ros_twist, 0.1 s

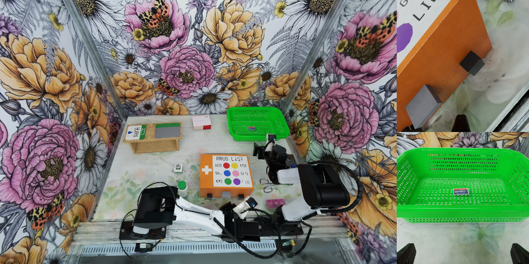R 390 -317 117, 95 -6 -31, -5 -100 3, 95. L 74 -99 92, 68 -28 -68, -67 -62 -41, 0. Camera -155 65 881, 65 -2 -76, -2 -100 0

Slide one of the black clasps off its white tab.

right_twist: {linear: {x: 0.000, y: 0.000, z: 0.000}, angular: {x: 0.00, y: 0.00, z: 0.00}}
right_gripper: {position: 0.095}
left_twist: {linear: {x: 0.059, y: -0.019, z: -0.058}, angular: {x: -0.04, y: 0.00, z: 0.02}}
left_gripper: {position: 0.000}
